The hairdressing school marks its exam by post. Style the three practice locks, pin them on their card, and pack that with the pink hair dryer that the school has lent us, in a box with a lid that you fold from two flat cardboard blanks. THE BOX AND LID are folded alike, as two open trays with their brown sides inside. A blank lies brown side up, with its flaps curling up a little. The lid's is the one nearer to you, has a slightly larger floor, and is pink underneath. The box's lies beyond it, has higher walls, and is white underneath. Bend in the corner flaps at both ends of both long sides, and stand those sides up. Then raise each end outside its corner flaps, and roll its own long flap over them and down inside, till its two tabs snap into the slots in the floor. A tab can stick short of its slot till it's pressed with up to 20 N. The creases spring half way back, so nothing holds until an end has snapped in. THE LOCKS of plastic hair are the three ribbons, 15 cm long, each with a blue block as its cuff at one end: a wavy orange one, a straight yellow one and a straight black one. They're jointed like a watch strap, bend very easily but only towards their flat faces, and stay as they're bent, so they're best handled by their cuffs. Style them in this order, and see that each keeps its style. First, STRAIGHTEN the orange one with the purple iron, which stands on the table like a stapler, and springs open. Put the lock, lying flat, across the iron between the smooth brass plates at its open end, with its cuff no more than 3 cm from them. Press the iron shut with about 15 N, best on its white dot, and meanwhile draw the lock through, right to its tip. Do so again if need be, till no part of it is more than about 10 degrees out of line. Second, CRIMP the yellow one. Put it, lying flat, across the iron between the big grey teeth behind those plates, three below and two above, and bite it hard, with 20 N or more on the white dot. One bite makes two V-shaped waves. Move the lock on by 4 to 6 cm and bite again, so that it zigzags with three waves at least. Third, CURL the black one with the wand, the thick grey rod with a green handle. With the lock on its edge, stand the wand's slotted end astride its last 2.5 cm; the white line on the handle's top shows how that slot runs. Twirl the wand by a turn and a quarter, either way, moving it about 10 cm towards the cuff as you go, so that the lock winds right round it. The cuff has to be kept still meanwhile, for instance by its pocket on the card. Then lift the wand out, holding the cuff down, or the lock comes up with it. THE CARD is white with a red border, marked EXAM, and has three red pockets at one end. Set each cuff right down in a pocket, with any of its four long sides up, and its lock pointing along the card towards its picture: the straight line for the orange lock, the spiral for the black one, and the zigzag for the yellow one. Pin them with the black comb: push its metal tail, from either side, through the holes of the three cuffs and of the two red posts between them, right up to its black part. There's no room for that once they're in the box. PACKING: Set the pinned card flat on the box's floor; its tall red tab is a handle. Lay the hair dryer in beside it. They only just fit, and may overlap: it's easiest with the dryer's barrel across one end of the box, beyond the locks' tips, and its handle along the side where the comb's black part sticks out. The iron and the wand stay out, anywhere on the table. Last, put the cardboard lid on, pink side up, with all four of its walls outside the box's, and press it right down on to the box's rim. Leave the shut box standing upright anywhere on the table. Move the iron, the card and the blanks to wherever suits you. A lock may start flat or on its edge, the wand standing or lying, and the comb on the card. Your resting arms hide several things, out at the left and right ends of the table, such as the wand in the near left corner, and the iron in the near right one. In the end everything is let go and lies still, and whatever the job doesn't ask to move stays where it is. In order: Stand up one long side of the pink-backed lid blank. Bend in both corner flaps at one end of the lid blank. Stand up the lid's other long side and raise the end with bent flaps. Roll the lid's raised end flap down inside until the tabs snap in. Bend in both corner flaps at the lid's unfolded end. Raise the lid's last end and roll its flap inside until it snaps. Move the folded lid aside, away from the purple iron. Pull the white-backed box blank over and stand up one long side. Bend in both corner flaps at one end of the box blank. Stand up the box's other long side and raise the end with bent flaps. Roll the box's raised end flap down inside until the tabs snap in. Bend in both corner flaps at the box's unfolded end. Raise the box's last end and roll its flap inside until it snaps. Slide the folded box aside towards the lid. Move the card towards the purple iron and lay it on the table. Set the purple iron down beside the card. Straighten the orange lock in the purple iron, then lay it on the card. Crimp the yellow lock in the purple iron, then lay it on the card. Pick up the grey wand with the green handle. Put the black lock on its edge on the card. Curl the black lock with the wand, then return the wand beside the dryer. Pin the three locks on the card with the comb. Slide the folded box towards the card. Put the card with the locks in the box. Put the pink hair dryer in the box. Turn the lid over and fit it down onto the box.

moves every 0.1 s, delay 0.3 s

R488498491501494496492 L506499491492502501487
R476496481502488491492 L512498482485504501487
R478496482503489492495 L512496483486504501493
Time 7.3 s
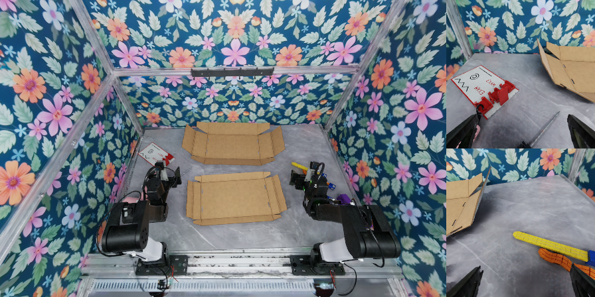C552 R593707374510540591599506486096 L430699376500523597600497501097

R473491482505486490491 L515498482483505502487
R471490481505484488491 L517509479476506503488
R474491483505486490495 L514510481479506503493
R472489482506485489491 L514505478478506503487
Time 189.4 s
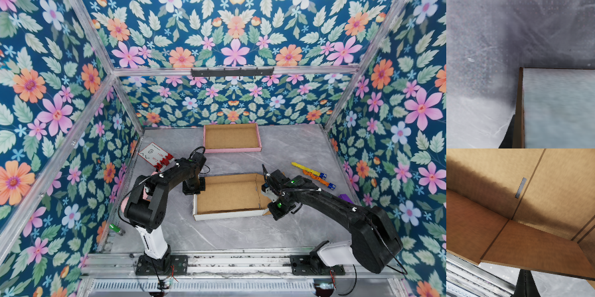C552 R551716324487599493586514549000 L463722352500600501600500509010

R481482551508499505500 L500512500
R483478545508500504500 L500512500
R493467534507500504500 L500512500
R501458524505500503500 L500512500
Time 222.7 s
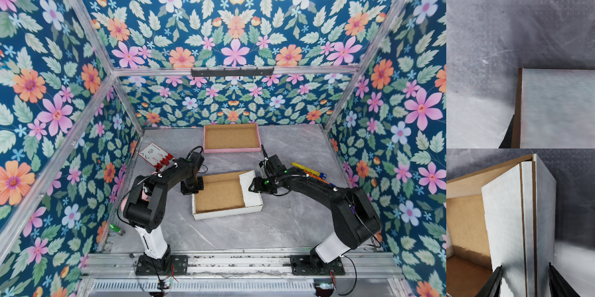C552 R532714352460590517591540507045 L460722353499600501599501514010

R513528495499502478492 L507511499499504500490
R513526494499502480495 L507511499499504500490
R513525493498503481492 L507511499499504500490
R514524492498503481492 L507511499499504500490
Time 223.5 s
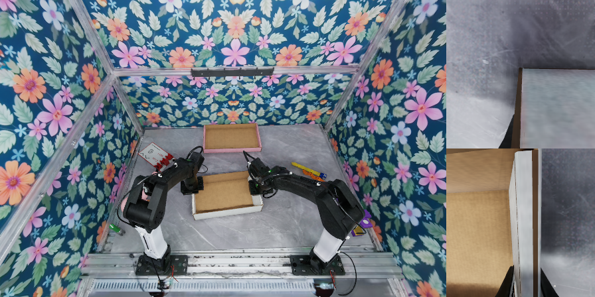C552 R535721354492597522599506510023 L460722353499600501599501514010

R512514490497504492500 L507511499499504500490
R513514490497504492500 L507511499499504500490
R512514490497504492500 L507511499499504500490
R513515490496504492500 L507511499499504500490
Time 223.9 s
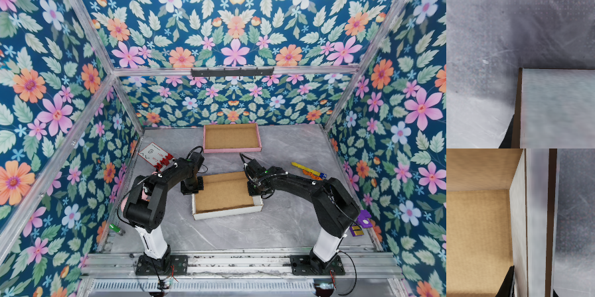C552 R535722354495597523599503510023 L460722353499600501599501514010

R513514490496504492500 L507511499499504500490
R512514490497504492500 L507511499499504500490
R512514490497504492500 L507511499499504500490
R513514490496504492500 L507511499499504500490
R513514490496504492500 L507511499499504500490
R512514490497504492500 L507511499499504500490
R512514490497504492500 L507511499499504500490
R500500500500500500500 L507511499499504500490
L507511499499504500490
L507511499499504500490
L507511499499504500490
R502503498499501499500 L507511499499504500490
R504505496499502497500 L507511499499504500490
R505506494498503496500 L507511499499504500490
R507508493498503495500 L507511499499504500490
R508509492497503494500 L507511499499504500490
R508509492497503494500 L507511499499504500490
R508509492497503494500 L507511499499504500490
R508509492497503494500 L507511499499504500490
R508509492497503495500 L507511499499504500490
R508509492498503495500 L507511499499504500490
R507509492498503495500 L507511499499504500490
R508509492498503495500 L507511499499504500490
R508509492498503495500 L507511499499504500490
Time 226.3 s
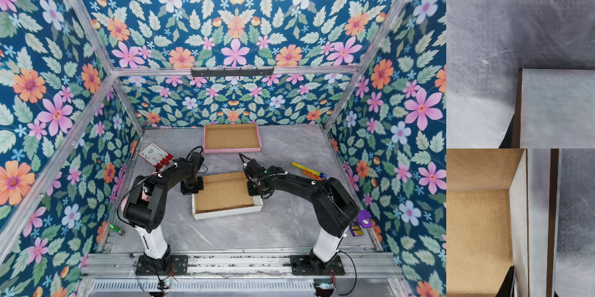C552 R535722354496597523599502510023 L460722353499600501599501514010

R508509492498503495500 L507511499499504500490
R507509492498503495500 L507511499499504500490
R508509492498503495500 L507511499499504500490
R508509493498503495500 L507511499499504500490
R507509493498503495500 L507511499499504500490
R508509493498503495500 L507511499499504500490
R508509492497503495500 L507511499499504500490
R507509493498503495500 L507511499499504500490
R507509493498503495500 L507511499499504500490
R508509493498503495500 L507511499499504500490
R508509493497503495500 L507511499499504500490
R508509493498503495500 L507511499499504500490
R507509493498503495500 L507511499499504500490
R507509493498503496500 L507511499499504500490
R508509493498503496500 L507511499499504500490
R508509493498503496500 L507511499499504500490
R507509493498503496500 L507511499499504500490
R507509493498503496500 L507511499499504500490
R507509493498503496500 L507511499499504500490
R507509493498503496500 L507511499499504500490
R508509493498503496500 L507511499499504500490
R507509493498503496500 L507511499499504500490
R507509493498503496500 L507511499499504500490
R507509493498503496500 L507511499499504500490
R507509493498503496500 L507511499499504500490
R508509493498503496500 L507511499499504500490
R507509493498503496500 L507511499499504500490
R507509493498503496500 L507511499499504500490
R507509493498503496500 L507511499499504500490
R508509493498503496500 L507511499499504500490
R507509493498503496500 L507511499499504500490
R507509493498503496500 L507511499499504500490
R507509493498503496500 L507511499499504500490
R507509493498503496500 L507511499499504500490
R507509493497503496500 L507511499499504500490
R507509493498503496500 L507511499499504500490
R507509493498503496500 L507511499499504500490
R507509493498503496500 L507511499499504500490
R507509493498503496500 L507511499499504500490
R507509493497503496500 L507511499499504500490
R507509493497503496500 L507511499499504500490
R506505496498503496487 L507511499499504500490
R504501499498503496487 L507511499499504500490
R503501500498502497481 L507511499499504500490
R500501500498502498486 L507511499499503500490
R497501500499501500491 L507511499499503500490
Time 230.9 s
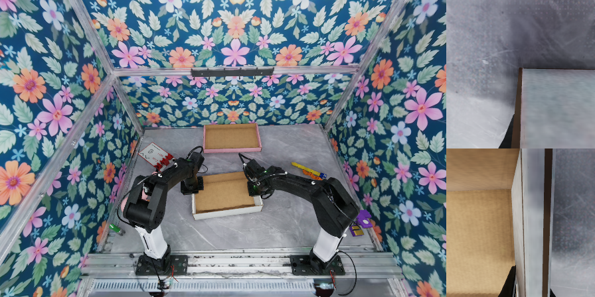C552 R536722354499598522600499509012 L460722353499600501599501513010

R497501500499501500491 L507511499499503500490
R497501500499501500491 L507511499499503500490
R497501500 L507511499499503500490
R497501500 L507511498499503500490
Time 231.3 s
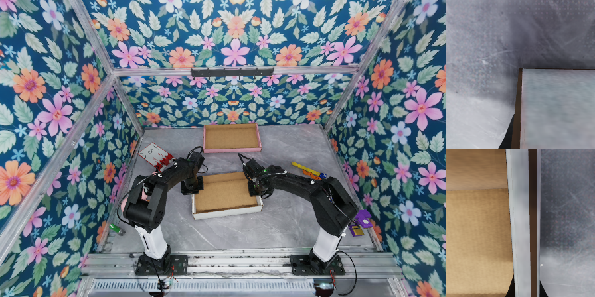C552 R536722354500598521600498509009 L460722353499600501599501513011

R497501500 L507511498499503500490
R497501500 L507511498499503500490
R497501500 L507511499499503500490
R497501500 L507511499499503500490
R497501500 L507511499499503500490
R497501500 L507511498499503500490
R497501500 L507511499499503500490
R497501500 L507511498499503500490
R497501500 L507511499499503500490
R497501500 L507511499499503500490
R497501500 L507511499499503500490
R497501500 L507511498499503500490
R497501500 L507511499499503500490
R497501500 L507511498499503500514
R497501500 L507511499499503500506
R497501500 L507511499499503500500
L505510498
L507510498
L508510498
L508510498
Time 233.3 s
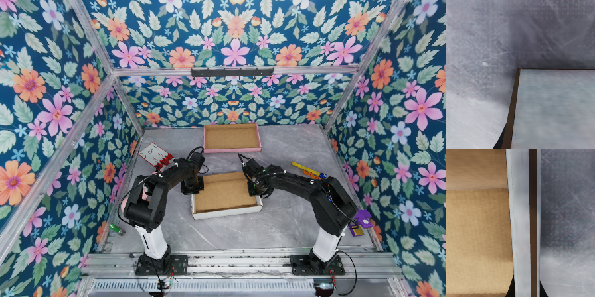C552 R536722354500598521600498509009 L460722353497600502599503512017

L508510498499501498515
L508510498499501498515
L507510497498501498509
L505509496
L505509496
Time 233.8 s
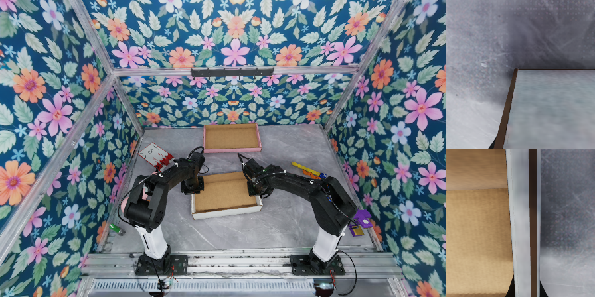C552 R535722354500598521600498509009 L461723354498600503599502511031

L505509496
L505497496
L505485495
L505474495
R502501499 L505463496
R504501499 L505454497
R506501500 L507448498
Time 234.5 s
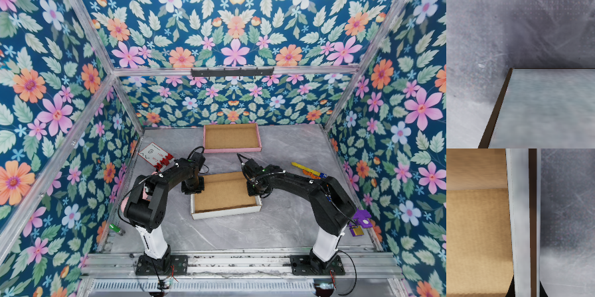C552 R534722354499598521600499508009 L460721353497600501599503511032

R508501500500500497491 L508443498502501496500
R510501500501499496491 L509440498503501496500
R511501500501499495491 L509439497503501495500
R512502500501498494491 L509440496503501495500
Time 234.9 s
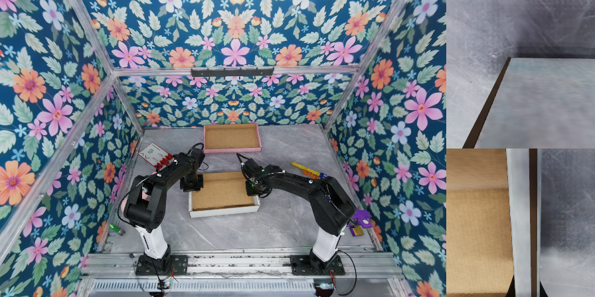C552 R533722354496598520600503506009 L460712353495600498599505511032

R514494499501497493491 L499453506504495495500
R516486499501497492491 L489465517505489496500
R517486499501496492491 L488475516504490496500
R519485503502497492491 L482485522504486498510
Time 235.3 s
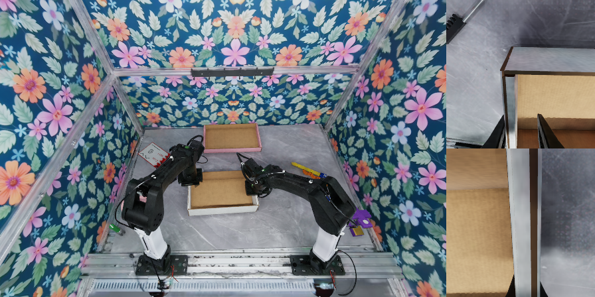C552 R532721354494598520600505505009 L460701355495600499599505512032

R522484507502497493491 L476495523502484500510
R523482512503498493491 L471500526501482501506
R525484521503499494491 L468500530502480502500
R529488527503500493491 L468498533504480502500
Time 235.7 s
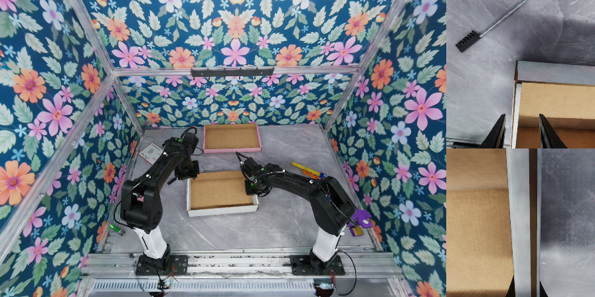C552 R531719354495598519600504507009 L455699362498600501597501524041

R531492530502501493491 L467497534505480503500
R534494530501502493491 L456501535504477506500
R537494530500502493491 L446503536504474509500
R540493529500503493491 L438504536503473512500
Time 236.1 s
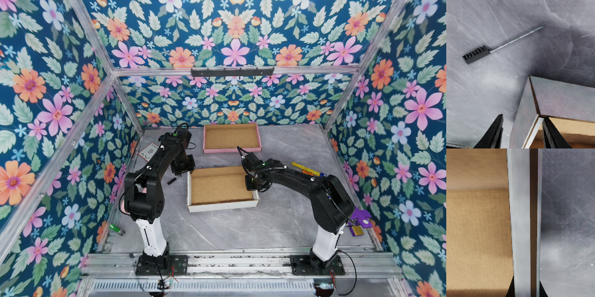C552 R532717362494598521600504507010 L452701371505600502593495536042

R544491529499504493491 L427505536503470515500
R544490519499505492491 L428503525502474517500
R544489510498505492491 L428502515501477519500
R544488502498505492491 L428501507501479522500
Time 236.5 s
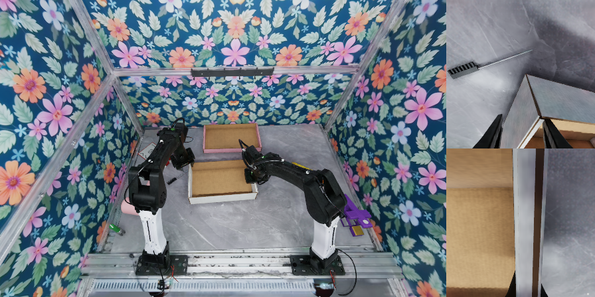C552 R532718371493597523599505509010 L453703381513599503588486545042

R544488501498506492491 L427501507501480523500
R544488501498506492491 L427501508502481523500
R544488501498506492491 L427501509502481523500
R544488501498506492491 L427501509502481523500
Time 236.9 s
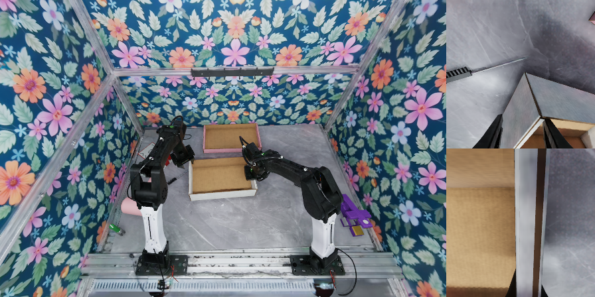C552 R532719373493597523599505510010 L453703381515599503586485548042

R544488501498506492491 L427501509502481523500
R544488501498506492491 L427501509502482523500
R544488501498506492491 L427501509502482523500
R544488502498506492491 L427501509502482523500
R544487502498506492491 L427501509502482524500
R544487502498506492491 L427501509502482524500
R500500500500500500491 L500500500500500500500
hold
R503499500 L496500501
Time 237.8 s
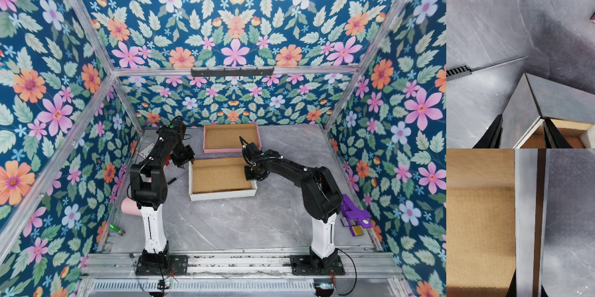C552 R532719372493597522599505510010 L453703381516599502586485549042

R507496502 L494500500
R508495503 L494499499
R509495503502499497491 L494499498
R510495503502499497491 L494499498
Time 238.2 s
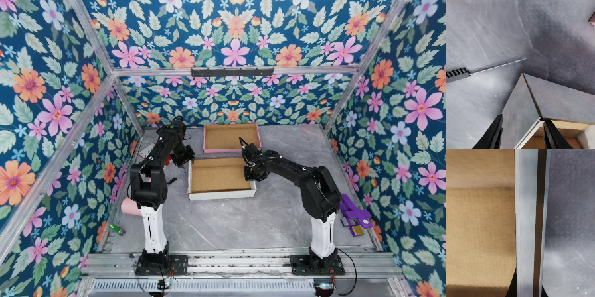C552 R531720372491597521599507508010 L453703382516599503586484549042

R510495503502499497491 L494498498
R510495503502499497491 L494498499
R510495503502499497491 L494498499
R509494503502499494491 L497491497502498501500
R509493503502499492491 L499484494505498501500
R508492502502499490491 L499474493508498502500
R506492502502500489491 L498459494512498502500
R509496500501500490491 L493446499516498502500
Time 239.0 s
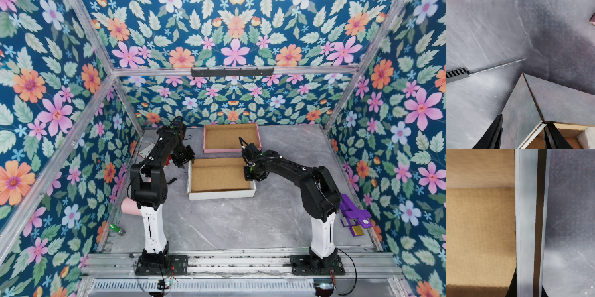C552 R531719372493598521600506508010 L453705382517599503586484548042

R512501499500501490491 L489443500516498502500
R515503498500501492491 L478456502512498502500
R515502499500502493491 L471470504508498502500
R513501500500501494491 L467478506505498502500
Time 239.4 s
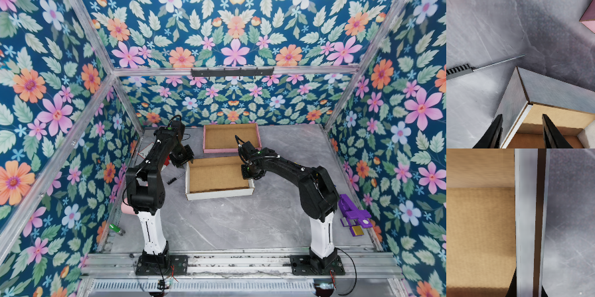C552 R529717373495597522599503510010 L453696380517598512586480547042

R513501500500501494491 L471479506505499502500
R513501500500501494491 L478480505504500502500
R513501500500501494491 L483485503
R512501500500501494491 L486488502
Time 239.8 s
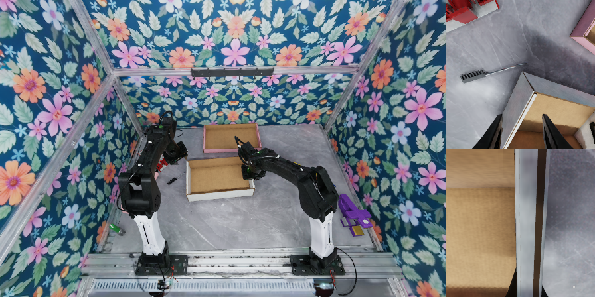C552 R529717372496597522599502510010 L444691382515597518585478548042

R512501500500501494491 L486490502
R511501500500501495491 L487491501
R509501501501501496491 L487491502
R509500501501501496491 L487490502
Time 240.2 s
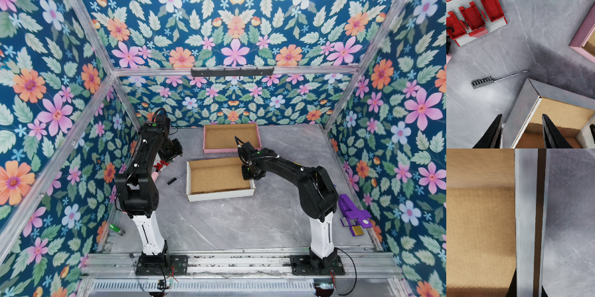C552 R530717372498598522600500510010 L440690384515597519586478547042

R508500501501501496491 L490490501
R508500501500501496491 L493490500
R508501501500501497491 L496490499
R508500501500501497491 L497490500
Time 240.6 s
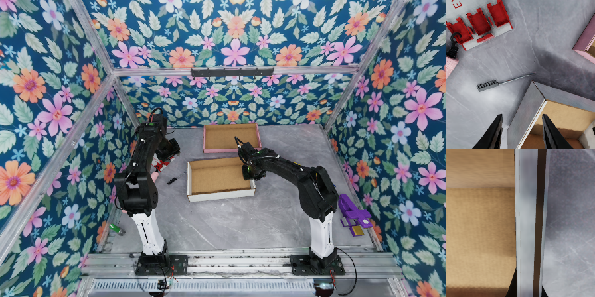C552 R530717372499598522600499510010 L437690384514597519586479547042

R507501501500501497491 L497490500
R507501500500501497491 L497490500
R507500501500501497491 L497489500
R508501501500501497491 L497489500
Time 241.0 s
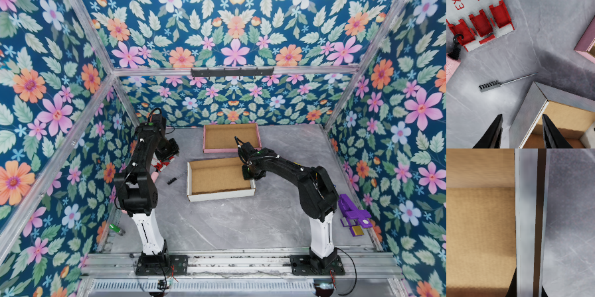C552 R530717372499598522600499509010 L437690384514597519586479546042

R507500501500501497491 L497490500
R507501501500501497491 L497490500
R507501501500501497491 L497490499
R507501501501501497491 L497490499
R507500501501501497491 L497490499
R508500501501501497491 L497490499
R507500501501501497491 L497490499
R507500501501501497491 L497491500
R507500501501501497491 L498494500
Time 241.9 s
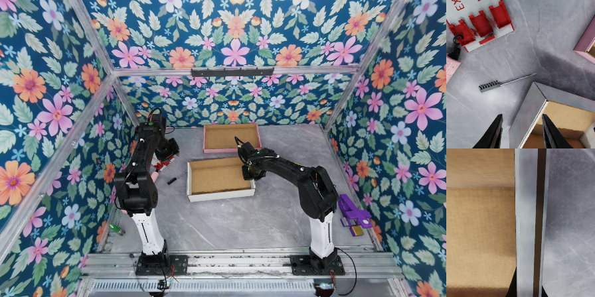C552 R530717372499598522600499509010 L437690384514597519586479546042

R508500501501501497491 L499496499
R507500501500501497491 L500498499
R507500500 L500498499
R506500500 L500498500
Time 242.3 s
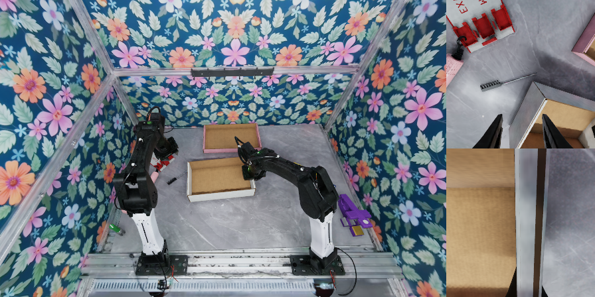C552 R531717372499597522600499509010 L437688384514597519586478547042

R506501500 L500498500
R506500500 L500498500
R506500500 L500498500
R506500500 L500498500
R506500500 L500498500
R506500500 L500498500
R505500500 L500498500
R504500500 L500498500
R502500500
L500498500
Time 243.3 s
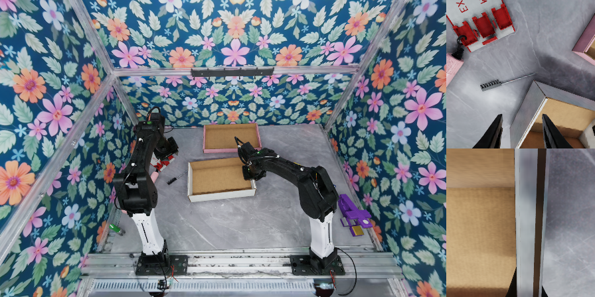C552 R532717372501598522600497509010 L437688384514597519586479547042

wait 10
R509496506 L492508506498495502500
R518492511501502500491 L485518513496489505500
R526489519 L478527519495483507500
R529487524501503500491 L473539521492480508500
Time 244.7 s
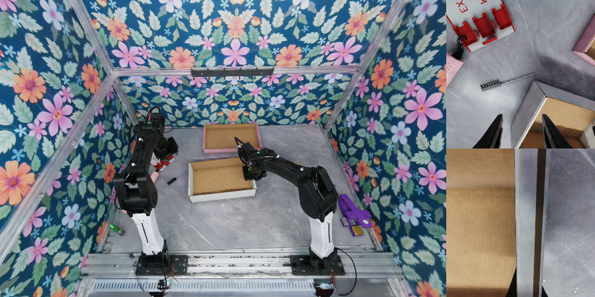C552 R532717372502598522600496509010 L436688384514597519586478547042

R527487530501502501491 L471545520490478509500
R524492532500502501491 L469542521491477510500
R515500521 L477530514493483508500
R514504516 L479527510493484508500
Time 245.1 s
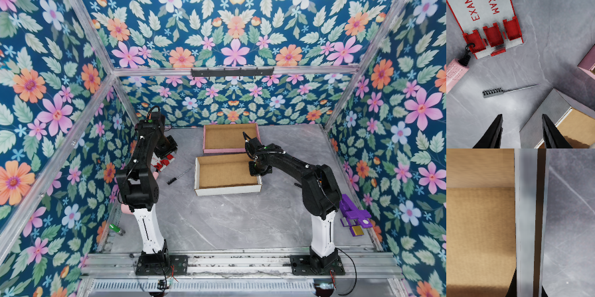C552 R543713381503597524600496502010 L430696392505599516577486562042

R513504513497499500491 L480526507493485507500
R511501517 L480528508493485507500
R508500513 L484527503493488506500
R507503511 L488523497493492504500
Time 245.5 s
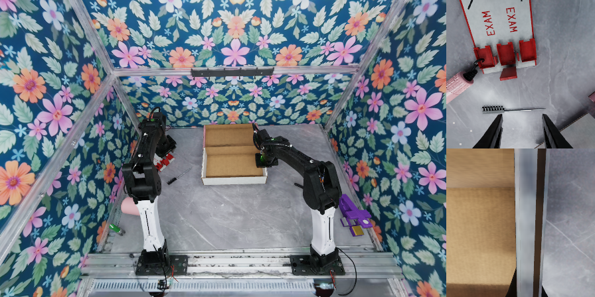C552 R549714387505597523600495500010 L426700397497599515570491571042

R504506507498499501491 L492516495494495503500
R502507508 L494513496495496503500
R502506507 L495513497496497503500
R501507505 L495515497495497502500
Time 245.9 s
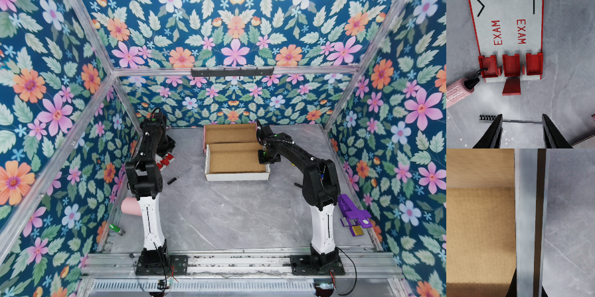C552 R553714392506597524600494498010 L423703398494599512564495576042

R499508503 L495516496495498502500
R498510502 L495516496495498502500
R497511502 L496516496495498502500
R497511501 L495516496495498502500
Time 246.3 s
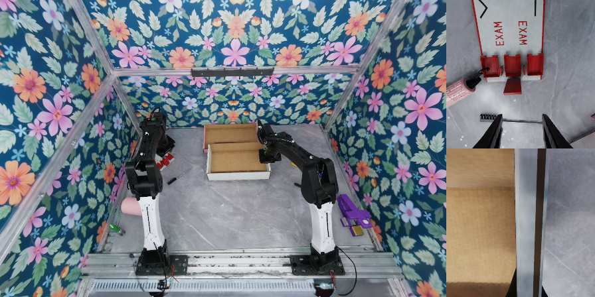C552 R554715393506597523600494498010 L423703398493599512564495577042

R497511500 L495516496495498502500
R498510499 L495516496495498502500
R498510498 L496516496495498502500
R498510498 L496516496495498502500
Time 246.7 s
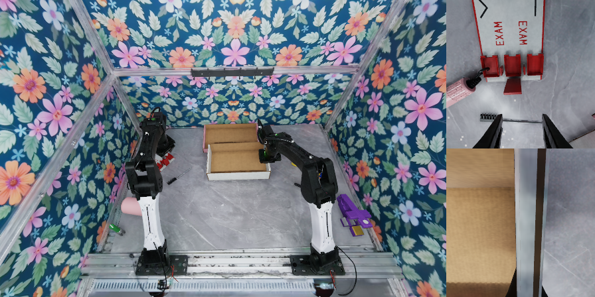C552 R554716394506597524600494499010 L423703398493599512564495577042

R498510498 L496515497496498502500
R498510498 L496513497496498502500
R498510498 L497512497496498502500
R498510498 L497512497496499501500
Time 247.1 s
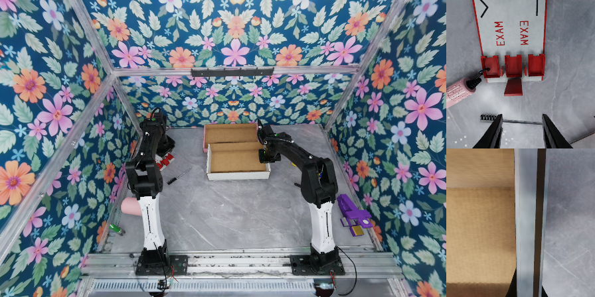C552 R553716394506597524600494499010 L423704398493599511563496577042

R499509498 L497512497496499501500
R500506497 L497511497497499501500
R500503498 L497510498497499501500
R501501498 L497510498497499501500
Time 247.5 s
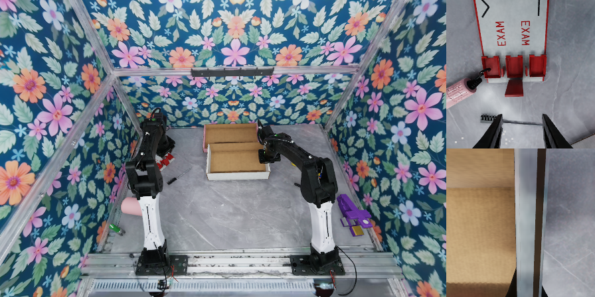C552 R553718394504597523600496499010 L423704398492599510563497577042

L497510498497499501500
L497510498497499501500
L497510498497499501500
L498509498497499501500
L498506498
L499502499
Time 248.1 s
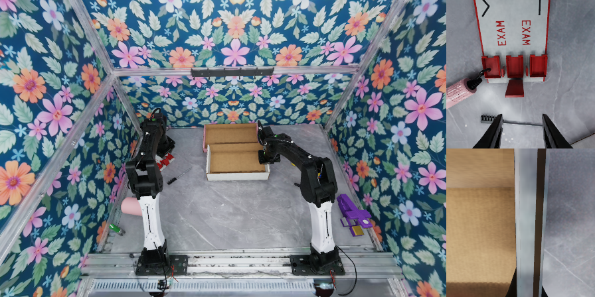C552 R553719394503597523600497499010 L422706398492599509563498578042

hold
hold
hold
hold
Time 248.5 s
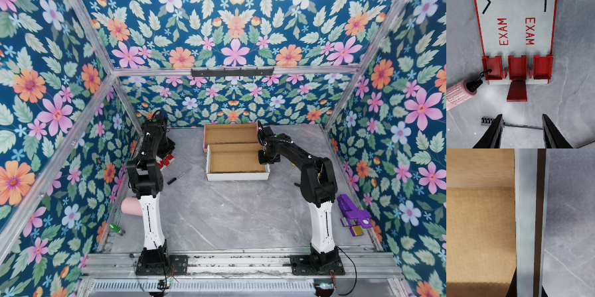C552 R553719394503597522600497499010 L422707397492599508563499578042

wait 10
R500499500500501500514 L497509499
R500499500500501500507 L494518498500499500500
R500499501501501500521 L493523498
R499499501501500501513 L494521499
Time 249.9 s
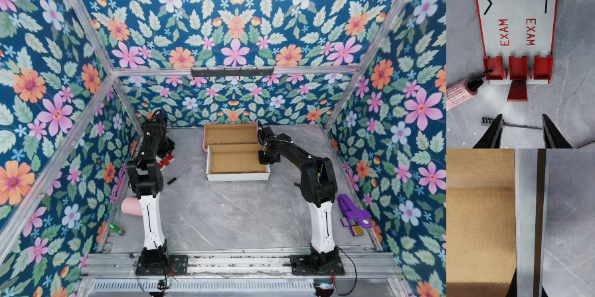C552 R553719394504598522600496500010 L422707397491599508562499578042

R498488499501500502509 L496514504504500500500
R497476498 L498514505504501500500
R496464496 L499507505503501500500
R495453497503501503500 L499500505504501501500
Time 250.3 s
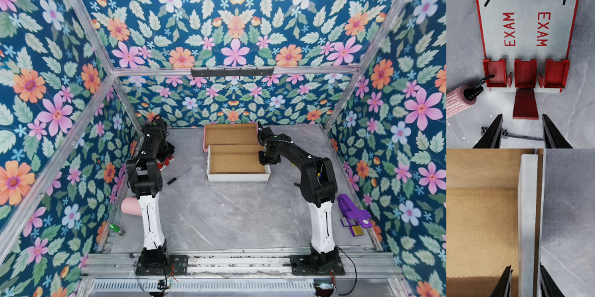C552 R554719392505598520600494500031 L420716396492600504561502579042

R494444499505501503500 L499498504503501500500
R494441499506502504500 L500498502
R497446494505501503500 L500498500
R501451489503501503500 L500498500
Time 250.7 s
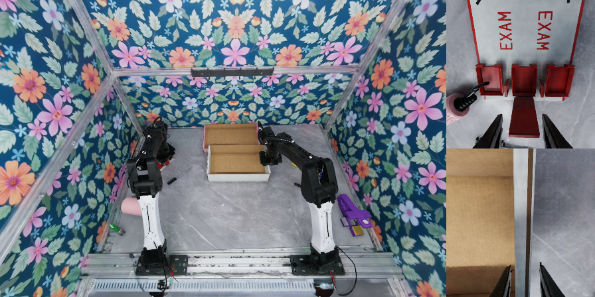C552 R555712391506598519600494501031 L420717397491599506561500579042

R513464483501501503520 L500498500
R523474480501501503520 L500498500
R531482476500500503511 L500498500
R536488476500500504513 L500498500
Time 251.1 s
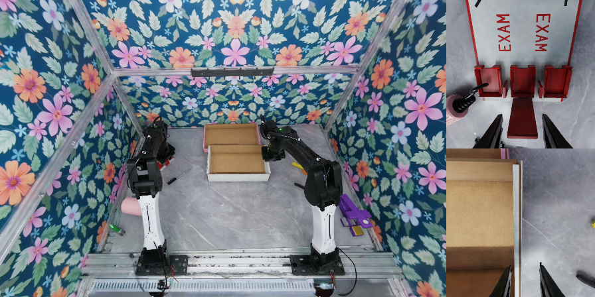C552 R556703388506598519600494501040 L420717397491599506561500579042

R533490479501499505513 L500498499
R529491480501498505507 L500497499
R527490482502497505506 L500496500
R527490482502497505506 L501494501
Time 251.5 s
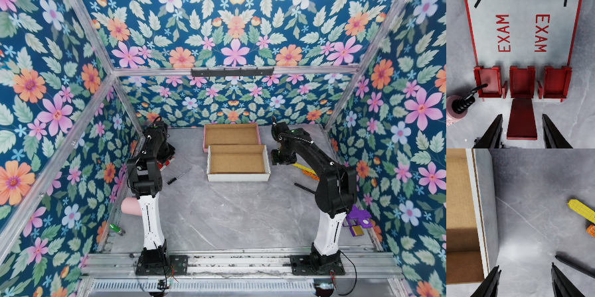C552 R571702377508599514600492500063 L420718397491599506561500579042

R528491482502497505500 L501495501
R529491481502498505500 L501495501
R529492481502497505500 L501495501
R529493481502497505500 L501495500
